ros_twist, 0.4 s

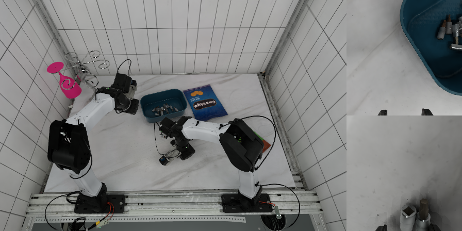R 209 -45 22, -1 -5 -100, 82 57 -4, 35. L 403 195 130, 43 -11 -89, -25 -97 0, 28. Camera -175 -3 909, 57 0 -82, 0 -100 -1

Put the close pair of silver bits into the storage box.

right_twist: {linear: {x: -0.002, y: -0.004, z: -0.022}, angular: {x: 0.02, y: -0.02, z: 0.00}}
right_gripper: {position: 0.030}
left_twist: {linear: {x: 0.000, y: 0.000, z: 0.000}, angular: {x: 0.00, y: 0.00, z: 0.00}}
left_gripper: {position: 0.028}
